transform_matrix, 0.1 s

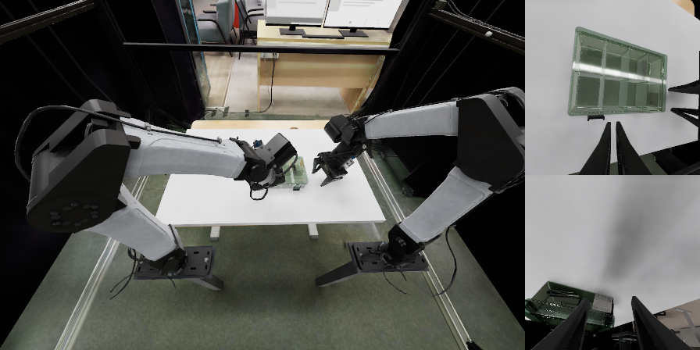R 276 -160 41, 0 28 -96, -92 -37 -11, 58. L 238 28 87, 47 -26 -85, 8 -94 33, 9. Camera -109 81 571, 60 -4 -80, -3 -100 2
right matrix: 0.389 -0.921 -0.004 0.276 -0.883 -0.374 0.283 -0.160 -0.262 -0.107 -0.959 0.041; gripper: 0.058
left matrix: 0.880 0.084 0.467 0.238 0.225 -0.940 -0.256 0.028 0.418 0.330 -0.846 0.087; gripper: 0.009

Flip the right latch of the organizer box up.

right matrix: 0.629 -0.739 0.243 0.271 -0.776 -0.614 0.145 -0.160 0.042 -0.279 -0.959 0.059; gripper: 0.050
left matrix: 0.972 0.008 0.236 0.260 0.153 -0.782 -0.604 -0.005 0.179 0.623 -0.761 0.093; gripper: 0.008
